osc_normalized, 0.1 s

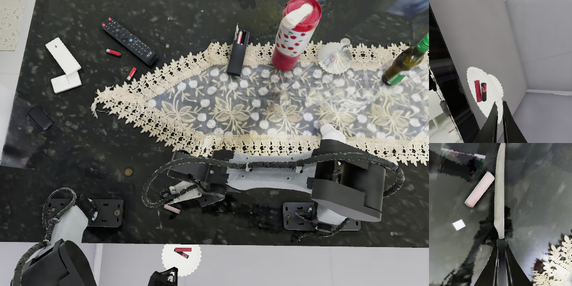R 66 12 15, -1 23 -97, 93 36 7, 12. L -147 75 -43, 55 -32 -77, -72 29 -63, 10. Camera -73 -24 886, 29 0 -96, 1 -100 1

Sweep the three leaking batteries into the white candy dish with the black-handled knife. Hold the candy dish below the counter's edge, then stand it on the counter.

[-0.006, 0.000, 0.004, -0.009, -0.003, 0.003, 1.00, 0.000, 0.000, 0.000, 0.000, 0.000, 0.000, 1.00]
